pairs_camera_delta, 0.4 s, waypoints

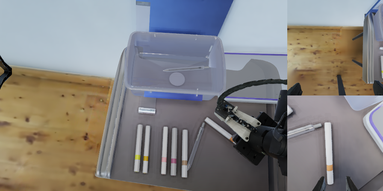R 238 94 644, -13 1 99, 64 -76 9, 30. L -274 -43 432, 6 -11 99, 100 8 -5, 93. Camera 704, 0 -36 -93

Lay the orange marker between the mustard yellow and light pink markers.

R: position x=+1 y=+17 z=+53 rotation rx=-12.5 ry=-4.1 rz=+1.2 grip=+1 | L: position x=+0 y=+0 z=+0
